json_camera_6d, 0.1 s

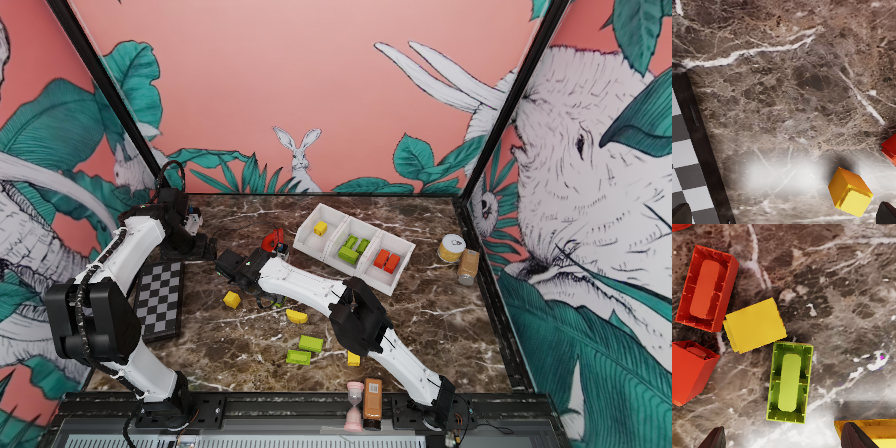R -174 179 875, 5 25 97, 94 31 -13, 56. L -391 93 868, -2 44 90, 100 -1 3, 91. Camera 887, 1 -63 -77
{"right": {"position": [-0.174, 0.179, 0.875], "rotation": [0.328, -0.918, 0.222, 0.943, 0.306, -0.130], "gripper": 0.056}, "left": {"position": [-0.391, 0.093, 0.868], "rotation": [-0.022, -0.896, 0.444, 1.000, -0.012, 0.026], "gripper": 0.091}}

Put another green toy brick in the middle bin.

{"right": {"position": [-0.172, 0.193, 0.880], "rotation": [0.363, -0.913, 0.187, 0.924, 0.328, -0.194], "gripper": 0.056}, "left": {"position": [-0.391, 0.094, 0.868], "rotation": [-0.022, -0.896, 0.444, 1.000, -0.012, 0.026], "gripper": 0.091}}
